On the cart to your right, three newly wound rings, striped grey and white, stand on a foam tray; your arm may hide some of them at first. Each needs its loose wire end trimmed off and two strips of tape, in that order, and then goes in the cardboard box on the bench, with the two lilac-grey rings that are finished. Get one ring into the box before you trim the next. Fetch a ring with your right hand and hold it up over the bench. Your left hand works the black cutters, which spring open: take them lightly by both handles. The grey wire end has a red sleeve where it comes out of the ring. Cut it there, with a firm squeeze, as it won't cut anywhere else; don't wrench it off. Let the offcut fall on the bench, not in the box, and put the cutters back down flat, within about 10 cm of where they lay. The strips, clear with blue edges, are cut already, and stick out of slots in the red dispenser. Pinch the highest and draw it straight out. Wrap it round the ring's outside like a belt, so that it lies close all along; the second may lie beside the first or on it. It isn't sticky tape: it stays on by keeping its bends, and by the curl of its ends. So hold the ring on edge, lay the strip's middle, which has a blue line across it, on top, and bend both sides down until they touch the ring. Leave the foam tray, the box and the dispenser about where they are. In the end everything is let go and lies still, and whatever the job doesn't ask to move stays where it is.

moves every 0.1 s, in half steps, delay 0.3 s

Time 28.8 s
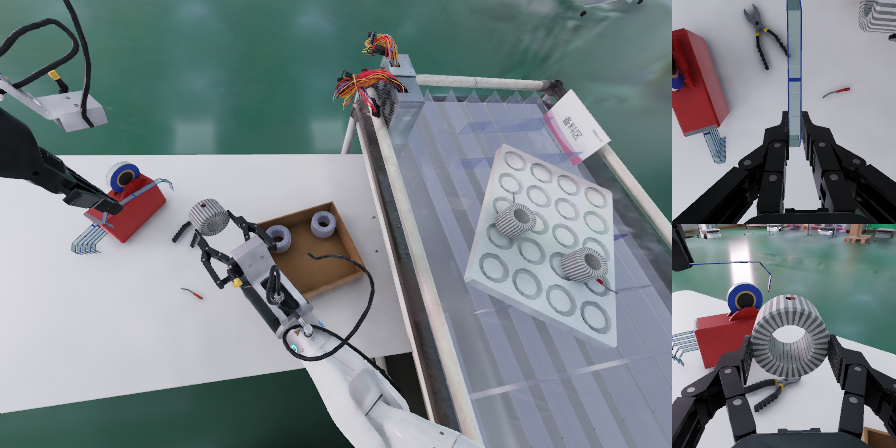C561 R457634319434510574575499566061e563594213 L424624319523597511573490432010e387523259

L550492507498506498500
L560490508498506498500
L540492507498504498500
L528496494
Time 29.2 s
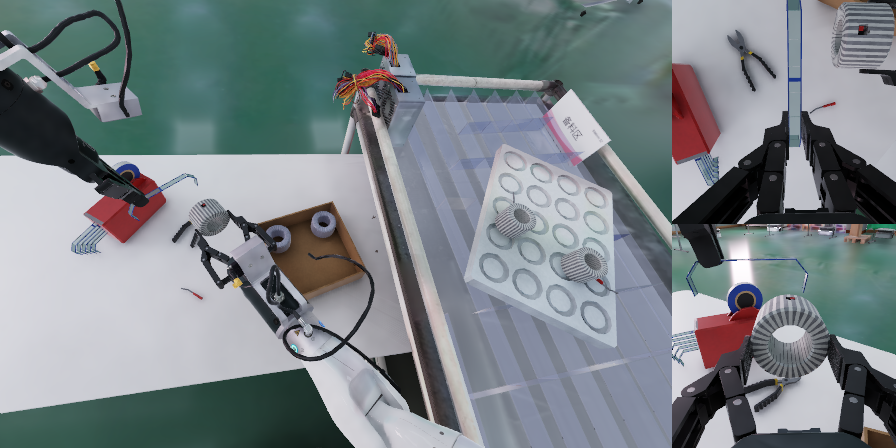C561 R457634319434510574575499566061e563594213 L435623321525597508569488428010e393520265

L521498483e494482496
L519500483e492480493
L513498489
L513498491
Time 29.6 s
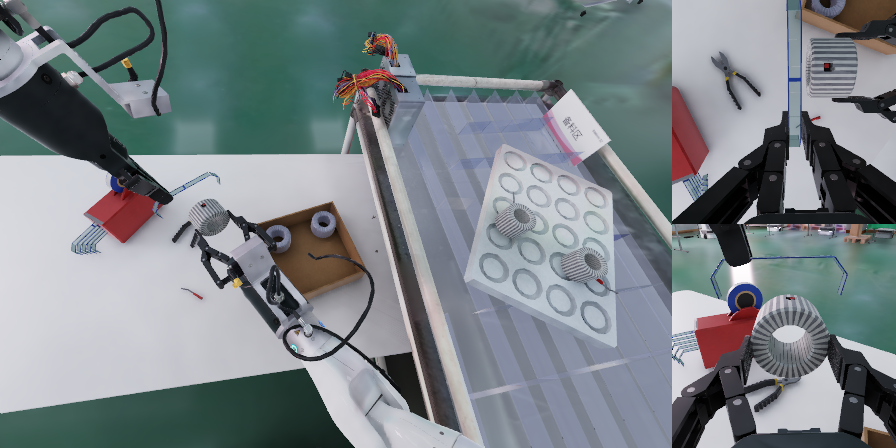C561 R457634319434510574575499566061e563594213 L443621321526596506567487427010e397519268

L511498493
L509500493
L509500493
L506500494e500486500
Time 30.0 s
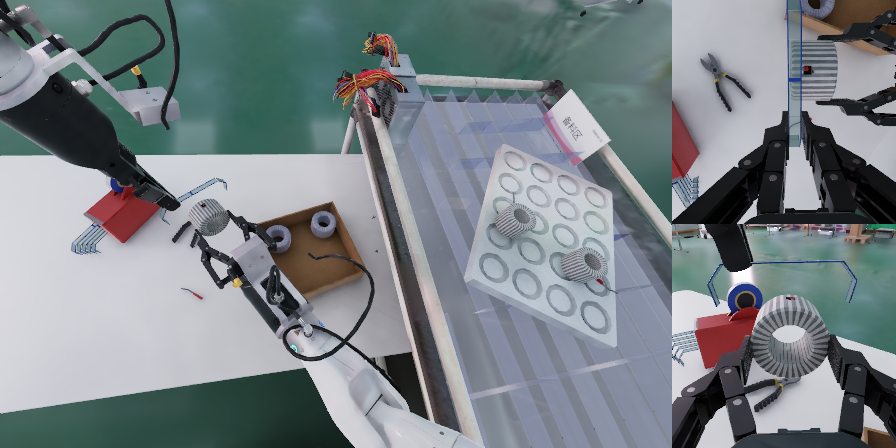C561 R457634319434510574575499566061e563594213 L447621319526596506567486427010e396517267

Le500486500
hold
hold
hold
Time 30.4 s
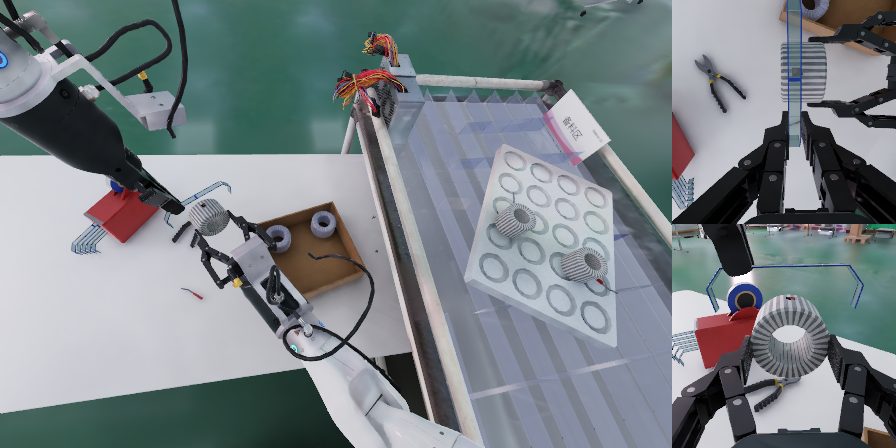C561 R457634319434510574575499566061e563594213 L448621317526596506567487427010e395516267

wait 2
L504516498500502502500
L508534499500504504500
L506534498
L502524498
L500512500
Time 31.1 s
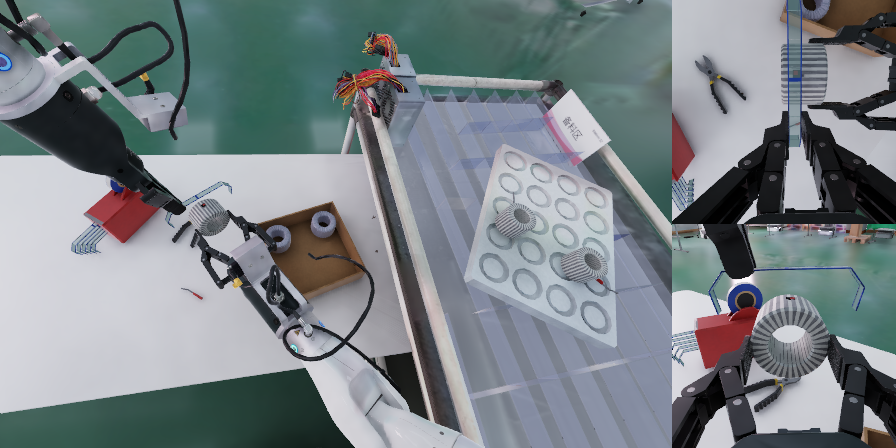C561 R457634319434510574575499566061e563594213 L449623317525597506566487426010e396516267

L500506498
L500502500500500502512
L498502500500500502512
L498502500500500500509
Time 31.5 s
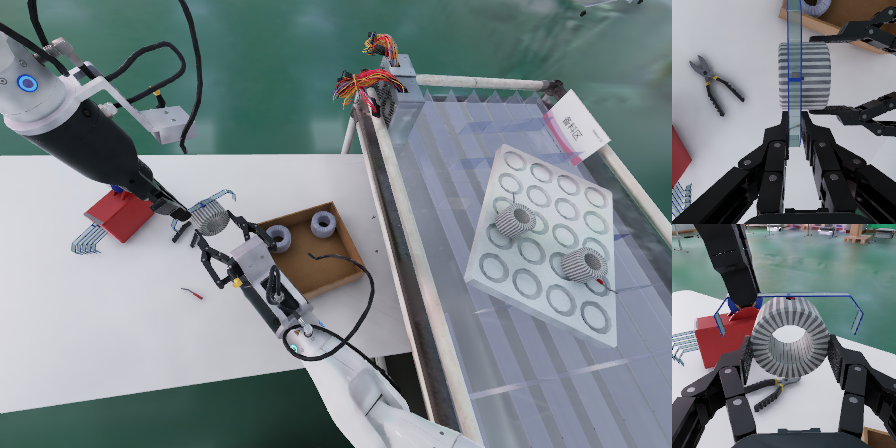C561 R457634319434510574575499566061e563594213 L450627317525597506566488426010e397518268

hold
hold
hold
hold
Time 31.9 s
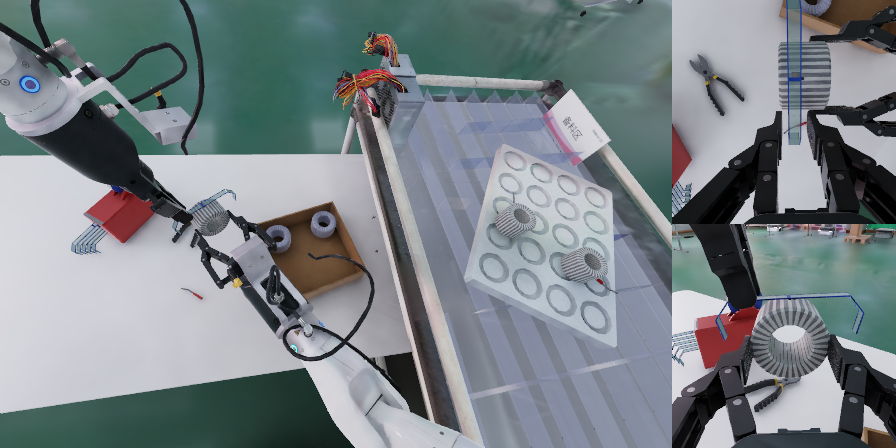C561 R457634319434510574575499566061e563594213 L449627317524597506566488426021e397517269

L502478506500508506500
L503458512501514510500
L513468517501520514500
L511492513501524518500
L511500511499524520500
L507500511499520516500e564474532
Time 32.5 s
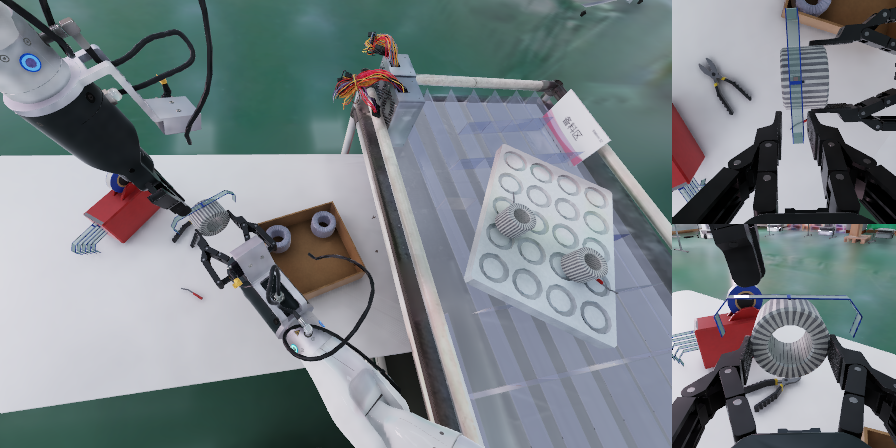C561 R457634319434510574575499566061e563594213 L450623319520598505561491421021e401514272

L507500509499516512500e551474523
L507498511499514512500
L511498511497516512500
L509500509497518514500
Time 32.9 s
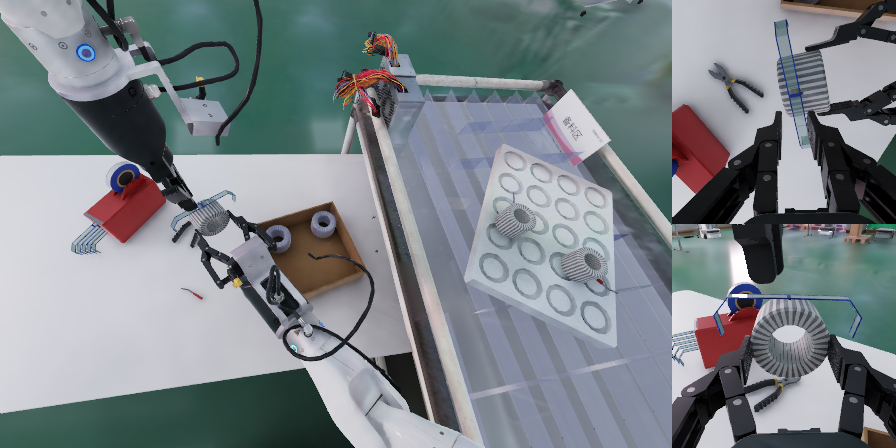C561 R457634319434510574575499566061e563594213 L452623321508600502549498413021e414510279

L504500504499544508540
L500500500500572502540
L494500500500578502539
L498500498500578502520e502490500
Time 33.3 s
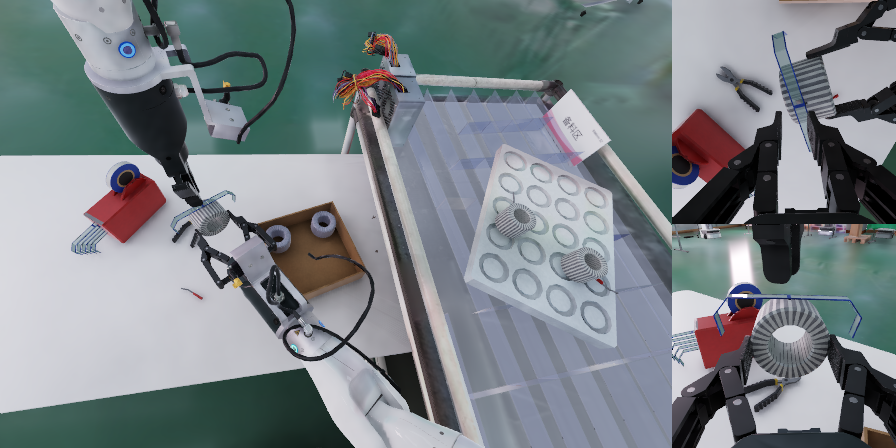C561 R457634319434510574575499566061e563594213 L454623323501600500533500406027e424508283

L500498498500578500509e502490500
L502498500500580498500
L502498500500580500500
L500500498500578500500
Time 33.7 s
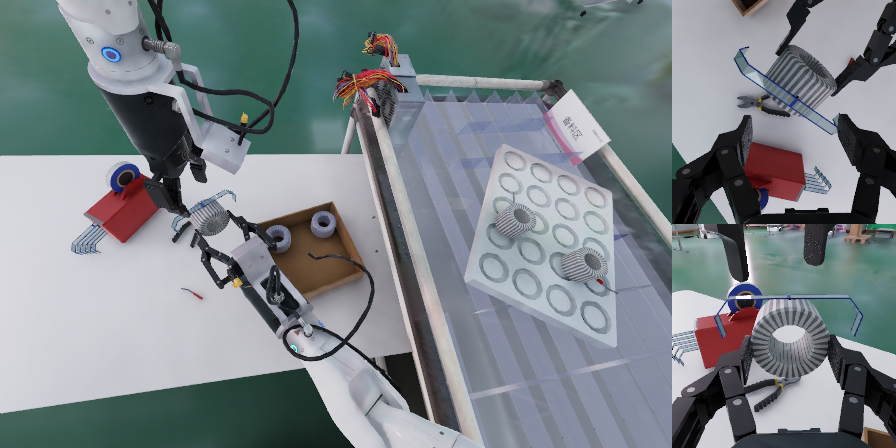C561 R457634319434510574575499566061e563594213 L453623323500600500474500403070e425508283

L500500498500542500500
L498500498500508500500
hold
hold
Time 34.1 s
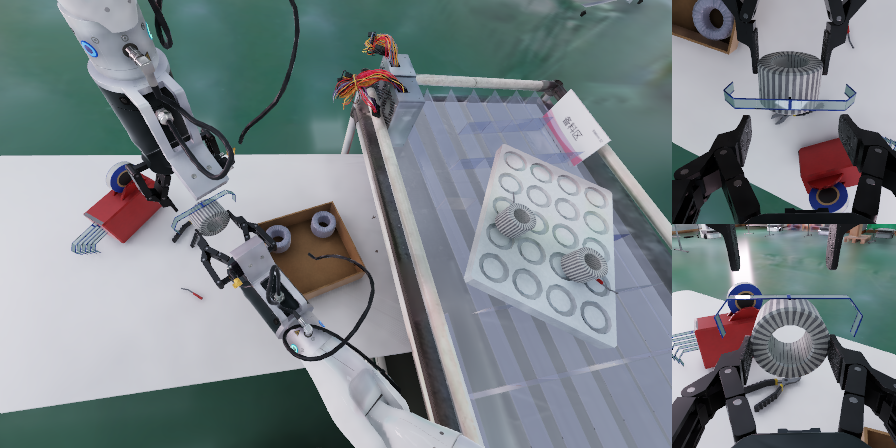C561 R457634319434510574575499566061e563594213 L454622323500600501427501432071e425508283

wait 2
L506518498
L512536497
L512546497
L506546496
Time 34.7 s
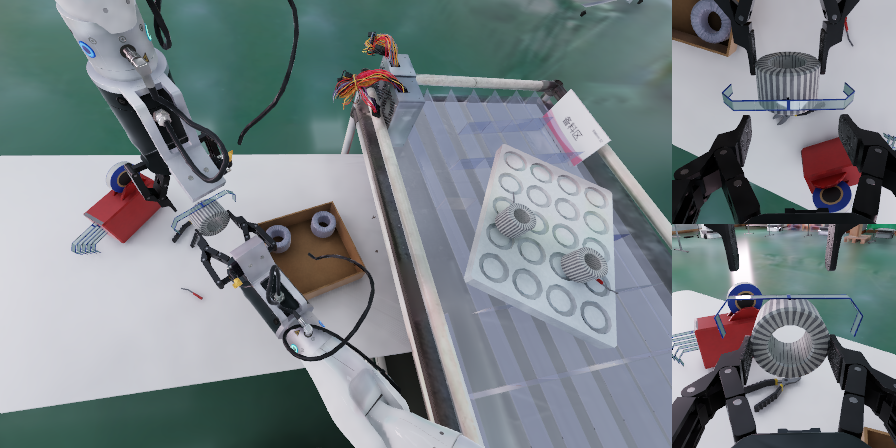C561 R457634319434510574575499566061e563594213 L454623323500600501425501433071e425509283

L502546496
R498494500 L502548494
R498494500 L502530494498500502491
R498490502 L502512496498500502491
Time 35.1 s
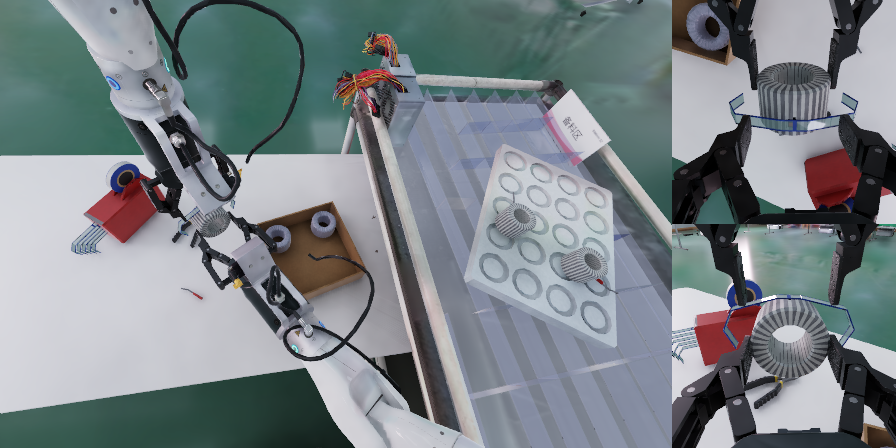C561 R458635319434511574575499566061e563594213 L455631323501600501425501433071e425513283

R498490502 L500504498500500500493
R498492502 L500504496
R498492502 L500502496
R498494502
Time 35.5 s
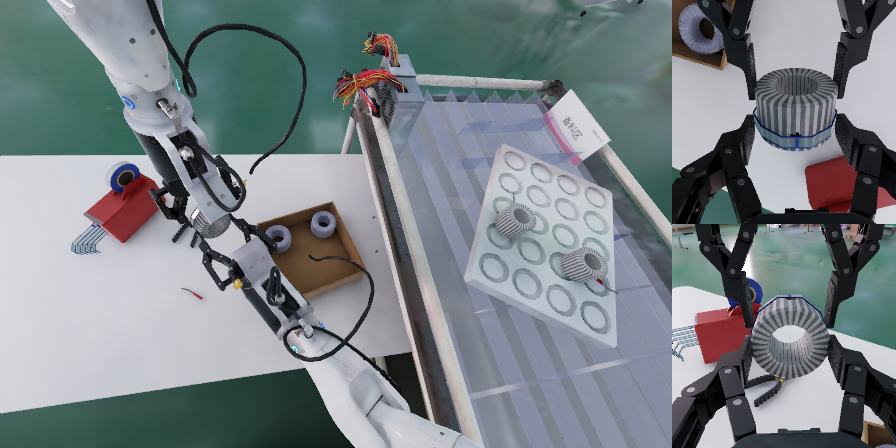C561 R458635319434512574575499567061e563594213 L456636322500600501425500434066e426516284

R498494502 L500502498498500500512
R500494502 L500504498498500500512
L502504496500498500508
R502524494
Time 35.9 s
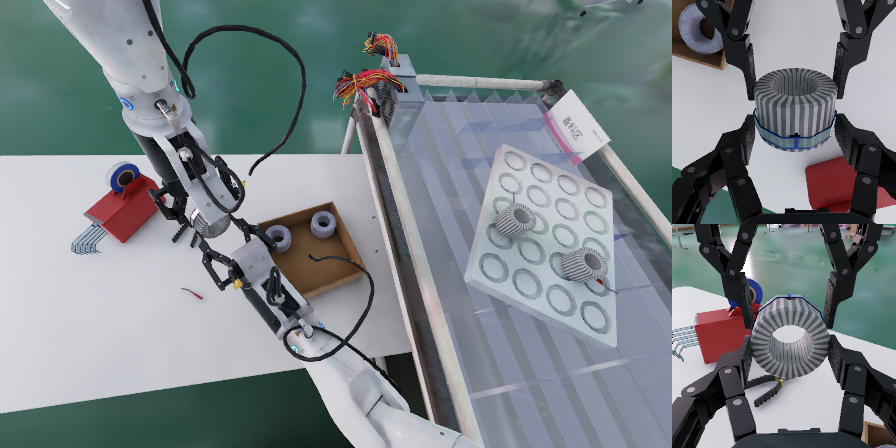C561 R458635319434511574575499566061e563594213 L456636322500600501425501434067e426516284

R502520494
R502512496 L498498504
R502508498
R502504498 L494452506
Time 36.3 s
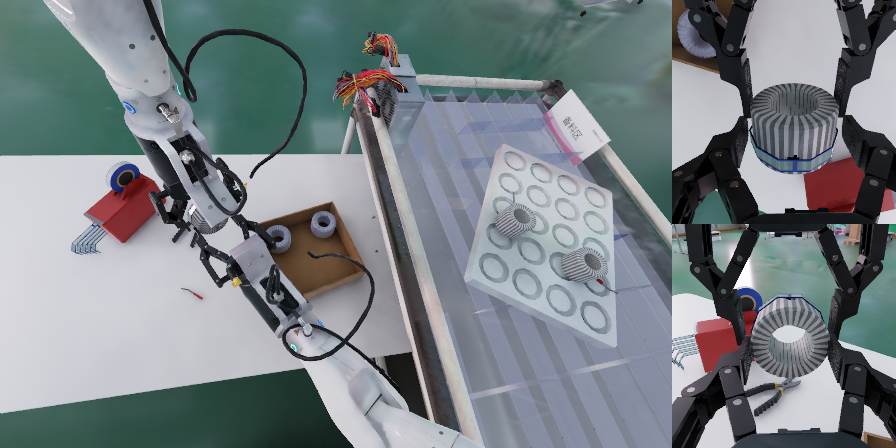C561 R457633320434509574575499566061e563594213 L456637321500600500426500433076e426516284

L487406509500498500500
L471418508500480498500
L458454499500466496500
L448484495500462494500
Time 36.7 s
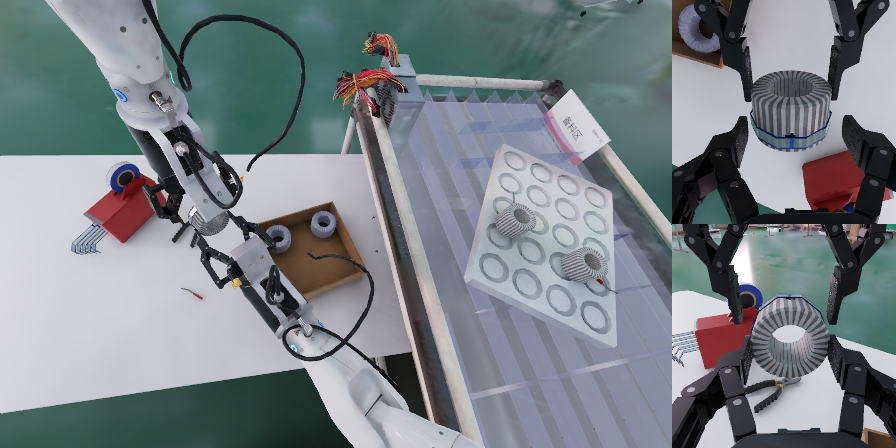C561 R457634319434510574575499566061e563594213 L455630322500600501426500433076e425514283

L454496495500462494500e447482476
L456502493500462494500e453486477
L458502495500464494500
L454504495500464494500
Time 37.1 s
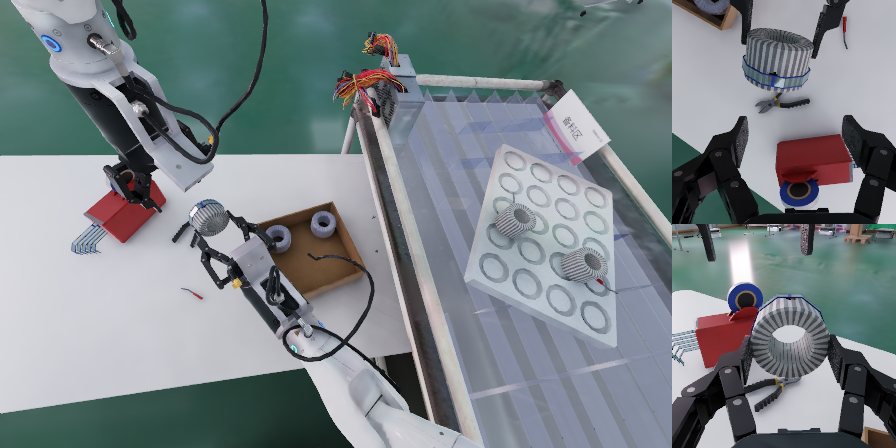C561 R457634319434510574575499567061e563594213 L446622323502600501443502418076e417507280

L456504495500462494500
L454504493501462492500
L454504493499462492500
L454504493498462494500
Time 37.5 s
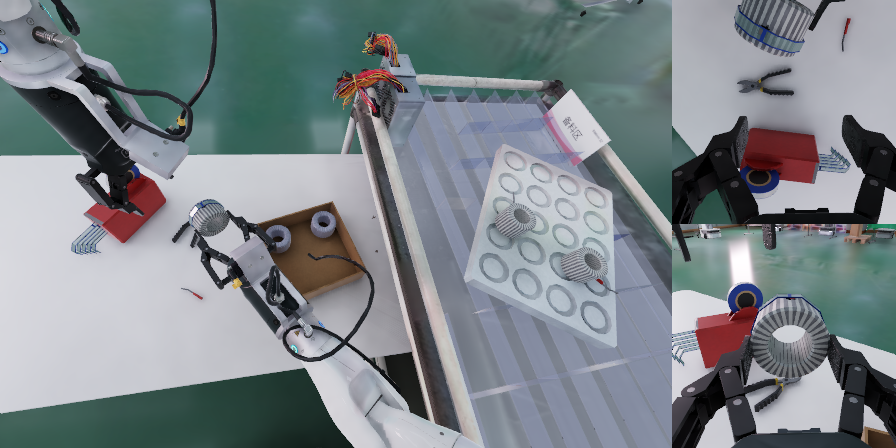C561 R457634319434510574575499566061e563594213 L437622322506600503468505405076e408506276

L456504493498462494500
L454506493499462492500
L454508495499462492500
L452512493498462494500
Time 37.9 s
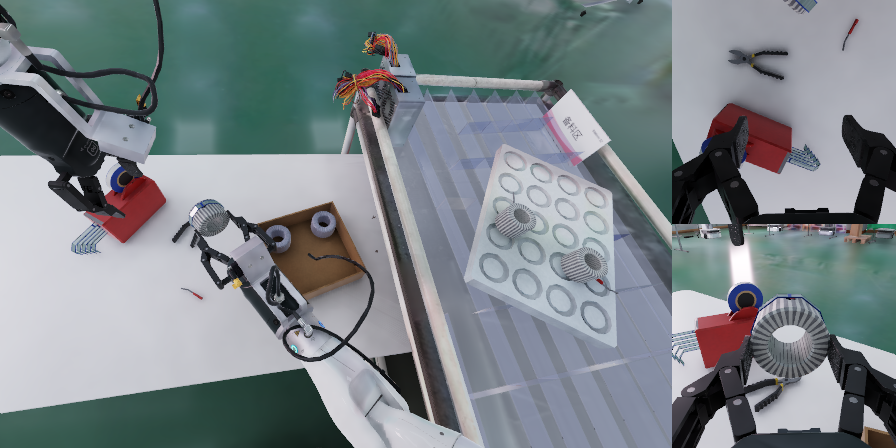C561 R457634319434510574575499566061e563594213 L427622322509599505496505400076e400507270

L452514493498462494500
L450518493498462494460
L450520493498460494460
L451524491500462494460
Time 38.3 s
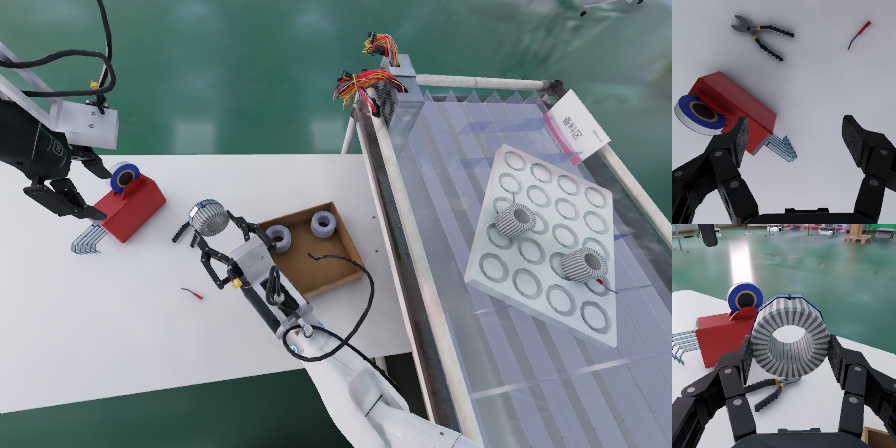C561 R457634319434510574575499566061e563594213 L417624321512599507524504403076e394509265

L451526491500462494479
L449532489500462494491
L449538491502462494500
L447542488502462496500
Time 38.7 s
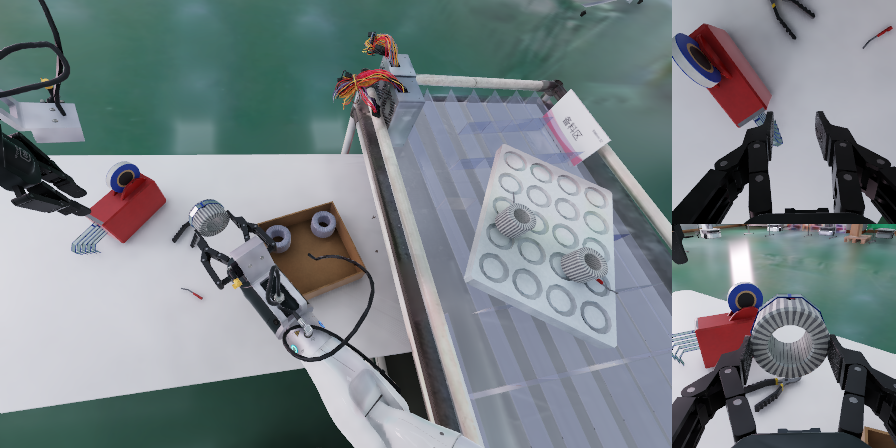C561 R457634319434510574575499566061e563594213 L406628320514598511550502413031e388511259

L449544487502462496500
L470528492502478496500
L472532492502480496500
L468540498504472494500
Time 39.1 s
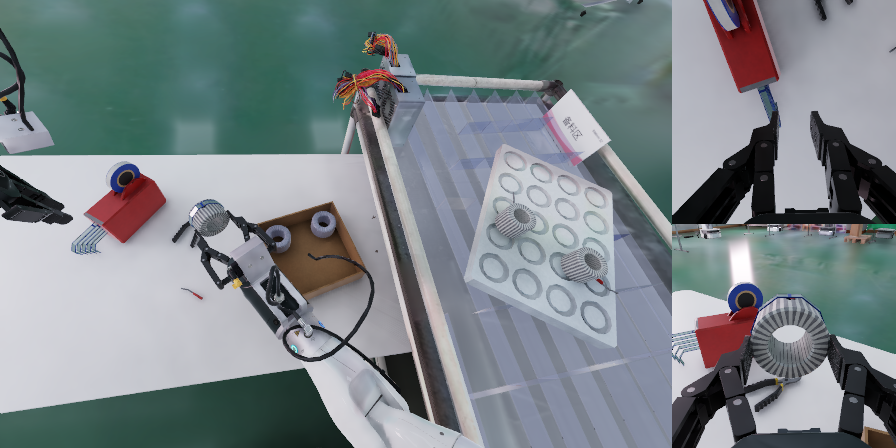C561 R457634319434510574575499566061e563594213 L395636318513598516572502431026e383516252

L466536494502476496500
L486532505502486498500
L503532514502492498500
L505532510
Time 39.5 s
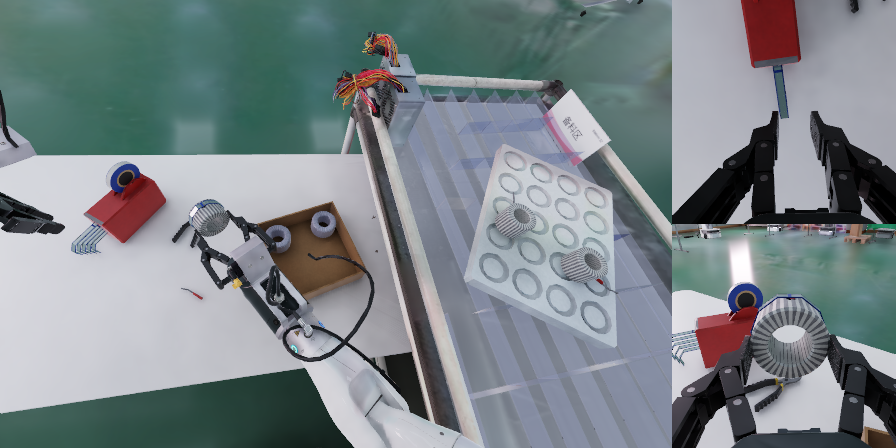C561 R457634319434510574575499566061e563594213 L388643316512597520583501444026e380520248

L503526510500496498500
L505520510
L505516508502496498500
L506514506
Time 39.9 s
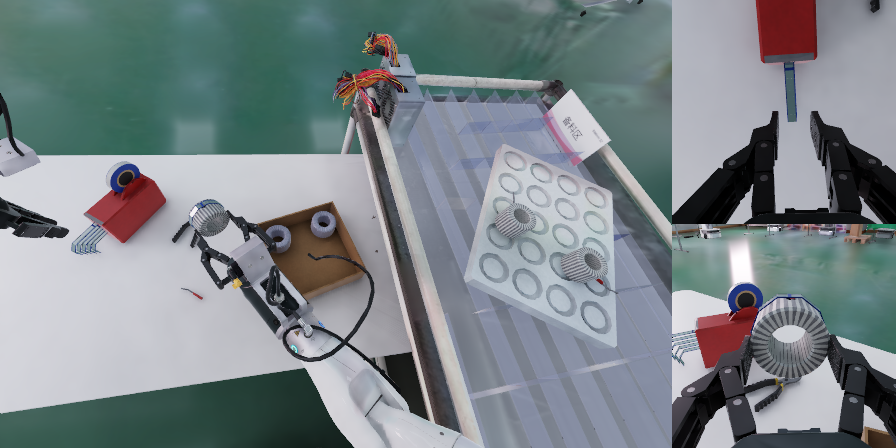C561 R457634319434510574575499566061e563594213 L386650318512597521586501449026e381523249

L504514504
L504514506500496498500
L504514506
L506508504
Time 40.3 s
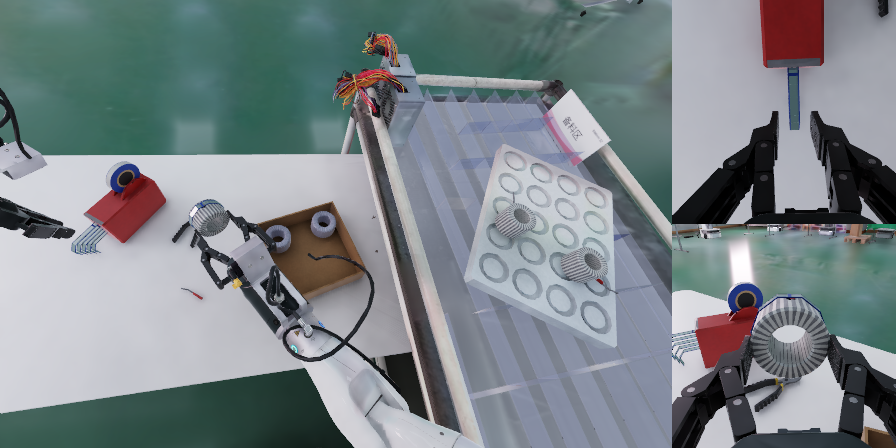C561 R457634319434510574575499566061e563594213 L386653319512597522587501451026e382526250

L504502502
L504500502
L504500502
L504500500
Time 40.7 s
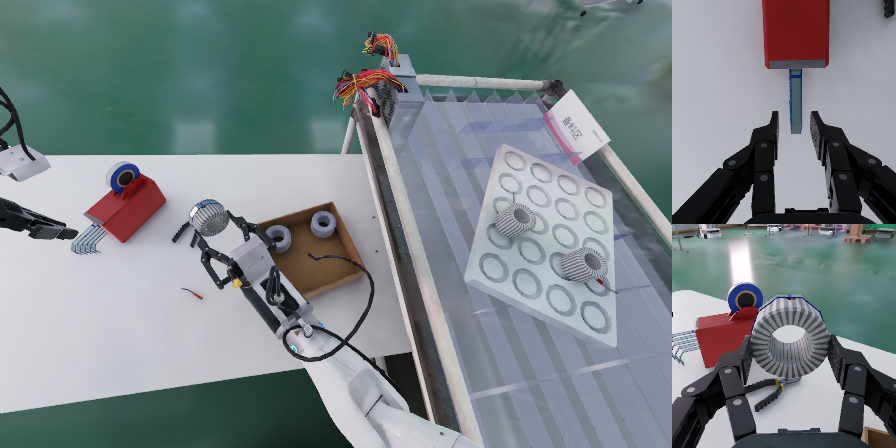C561 R457634319434510574575499566061e563594213 L386655320512597522588500452026e383527251

L504500500
L504500500
hold
hold
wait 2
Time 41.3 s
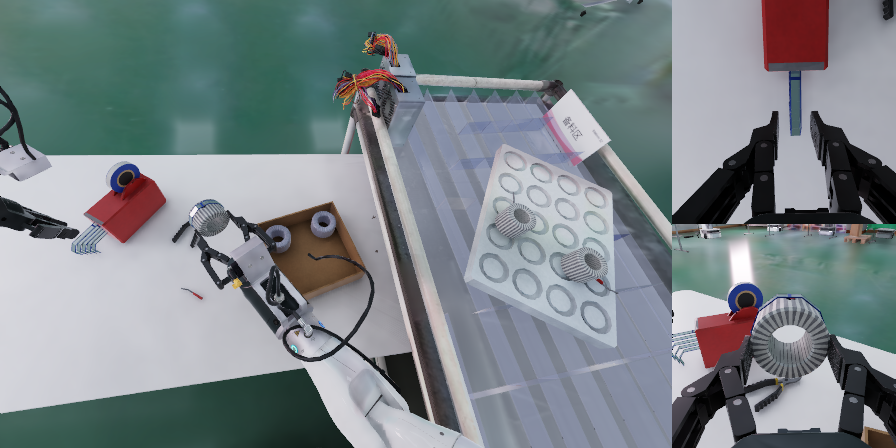C561 R457634319434510574575499566061e563594213 L386655320512597522588500452026e383528251

L500528500
L500556498
L502548496
L502524502
L500508506500498500481
L500504500500498500481
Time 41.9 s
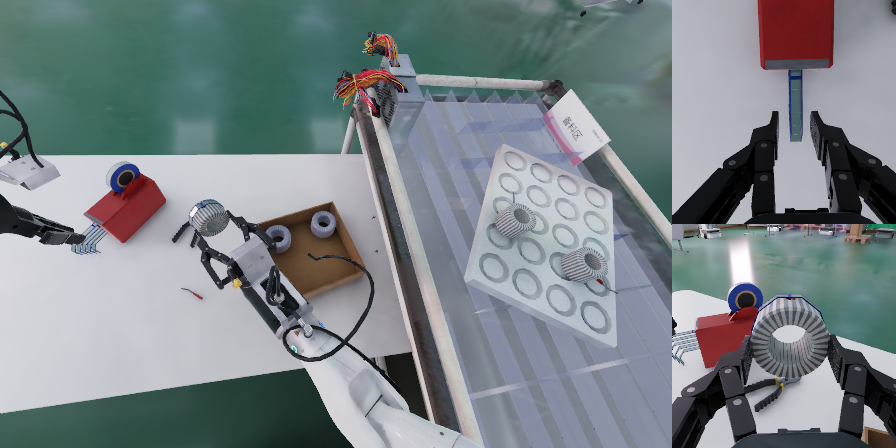C561 R457634319434510574575499566061e563594213 L387662319512597522588500452026e384532252

L500500500500500500488
hold
hold
hold
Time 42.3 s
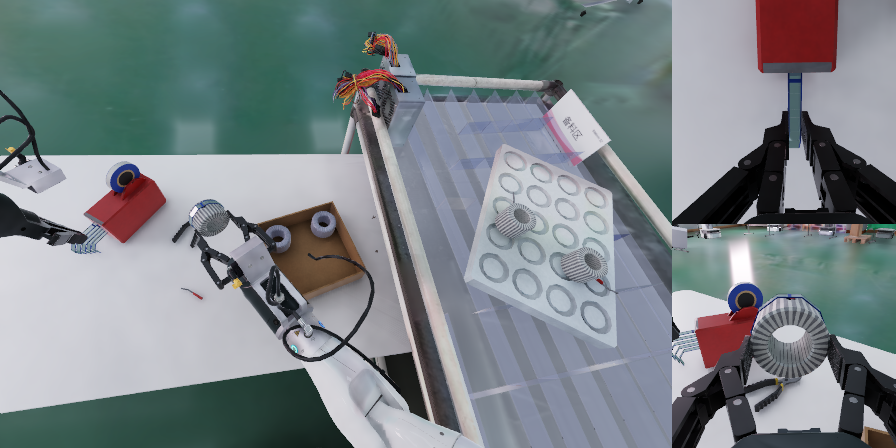C561 R457634319434510574575499566061e563594213 L387664320512597523588500453010e385534253

L488500477
L477500456
L464502439
L462502435
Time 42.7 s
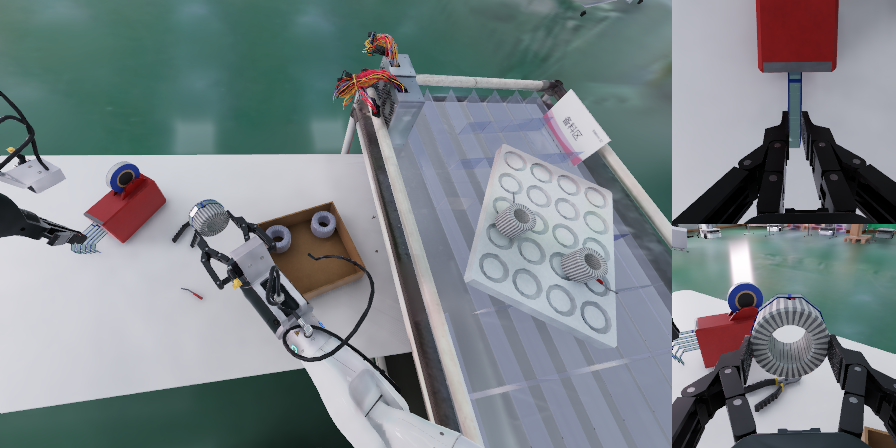C561 R457634319434510574575499566061e563594213 L387664319513597523588500453010e384533252

L470502446
L471492448
L470484444
L471486454
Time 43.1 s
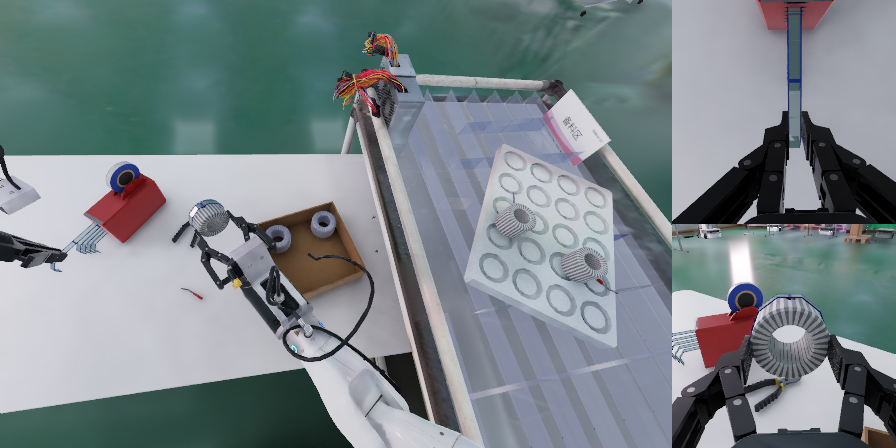C561 R457634319434510574575499566061e563594213 L381664308512597522588500453010e379531243

L487446479
L502404498
L513390509
L526396506498506500500
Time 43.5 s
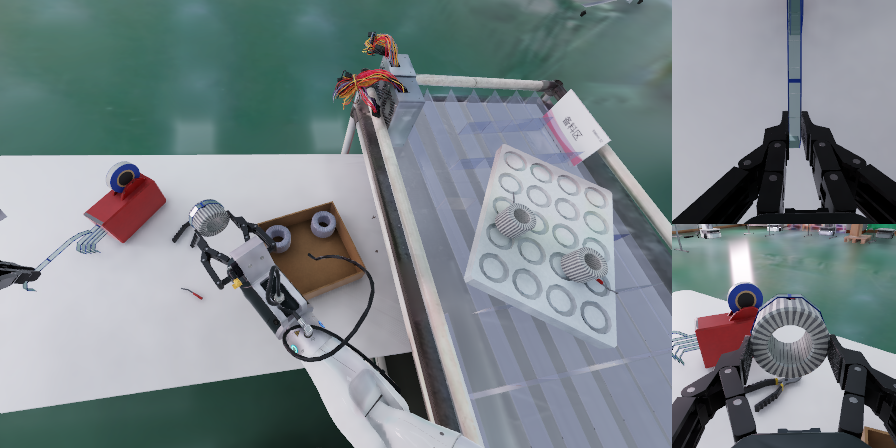C561 R457634319434510574575499566061e563594213 L375660298512597522588500453010e374527234

L555416520496512500500
L578436531496514498500
L582460534496516498500
L568476529496512498500
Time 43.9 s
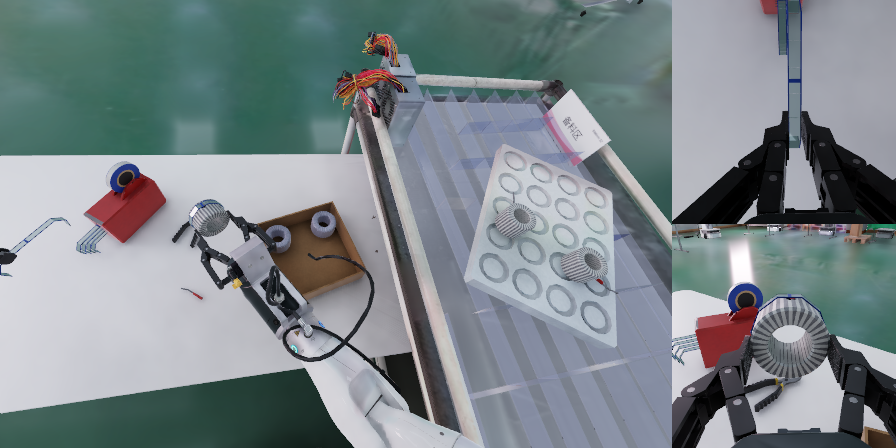C561 R457634319434510574575499566061e563594213 L380639300513597521588499452010e373518230

L565482524496510498500e515504541
L543488517498506498500e510508525
L543492515498508500500
L555492518496510500500
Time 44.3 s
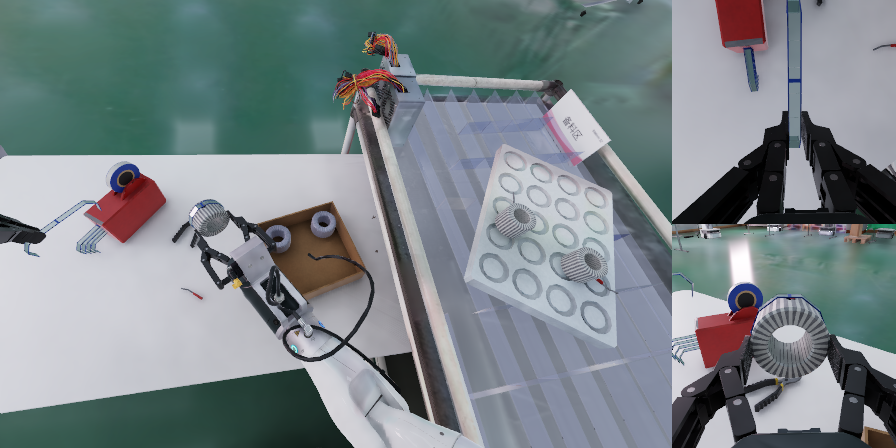C561 R457634319434510574575499566061e563594213 L395631307516597518583496444010e375515239

L570486527496512498500
L545490517498506498500
L543490519498508498500
L555490524498510498500
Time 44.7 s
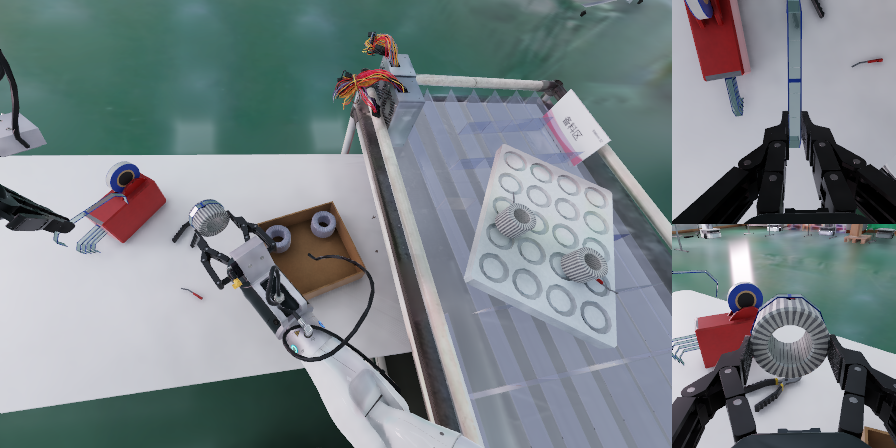C561 R457634319434510574575499566061e563594213 L406629311518597515579494440010e379515246

L572486529498510496500
L545490517498506498500
L545490517498506498500
L557488522496508498500
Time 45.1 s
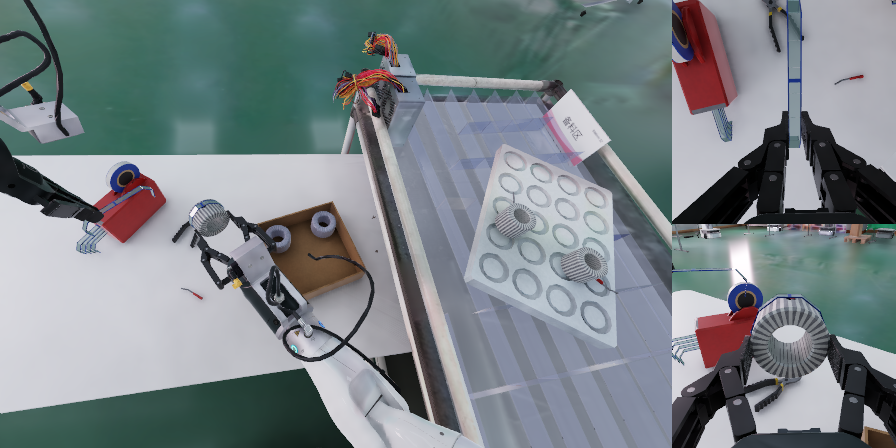C561 R457634319434510574575499566061e563594213 L416627315521597512576492435010e383514254

L572484529498510496500
L545488519498508498500
L545490509498508498500
L556490508498506498500
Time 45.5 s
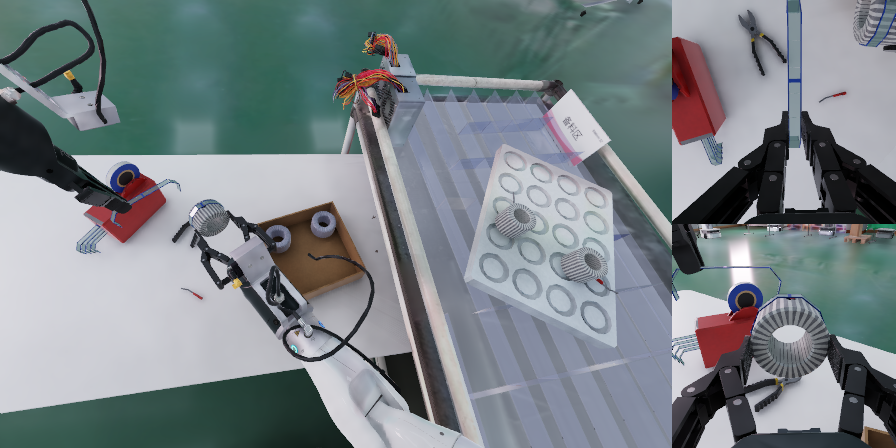C561 R457634319434510574575499566061e563594213 L427625320523597509572489432010e390514261

L562490508498508496500
L546492507498506498500
L532494494
L527496486
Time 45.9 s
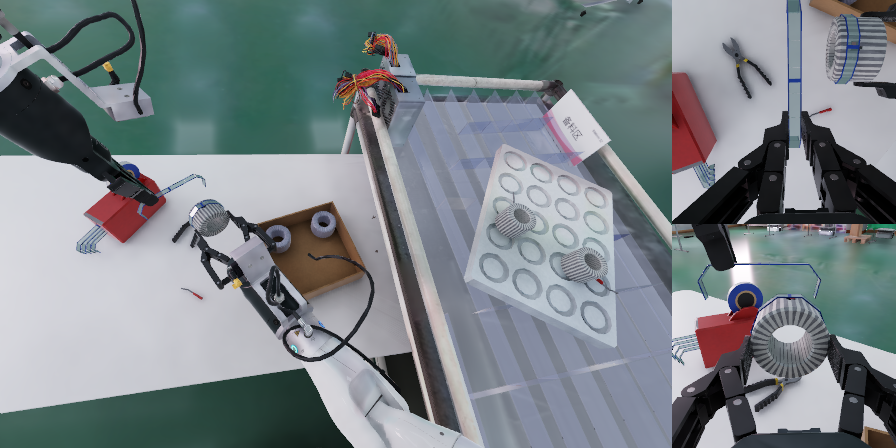C561 R457634319434510574575499566061e563594213 L437623322525597507568487428010e395513267

L519498485
L513500489
L511500493
L510498495500502500500
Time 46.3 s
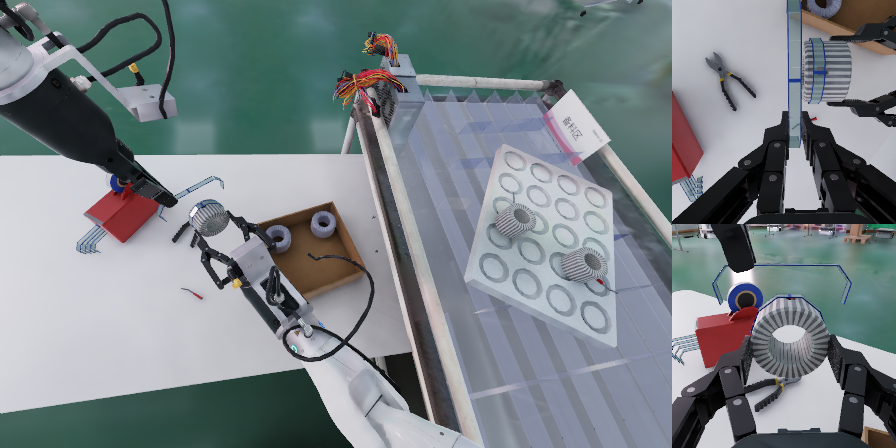C561 R457634319434510574575499566061e563594213 L445622321526596505567486427010e398512269

L509498493
L511498491
L509500493
hold
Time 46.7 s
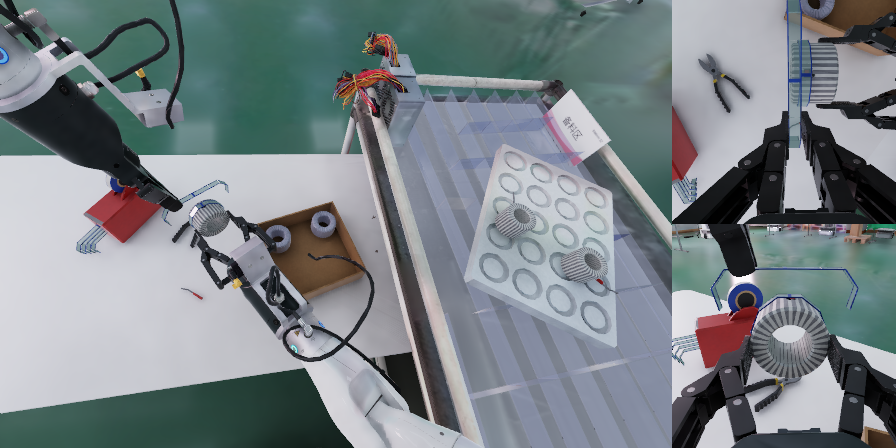C561 R457634319434510574575499566061e563594213 L447622319526596505567486427010e397512268

hold
hold
hold
hold
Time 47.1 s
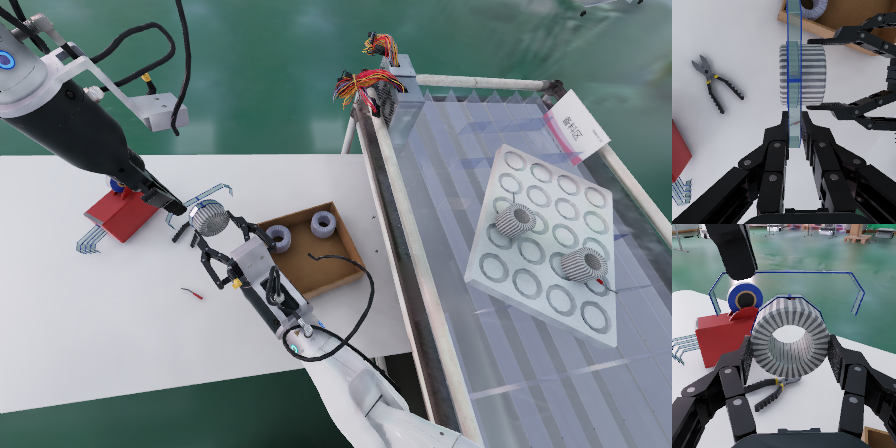C561 R457634319434510574575499566061e563594213 L449622317526596505566486427010e397512268

hold
L502514500504502500500
L504526500506502500500
L502526496
L502518496
L502508498
L500504498
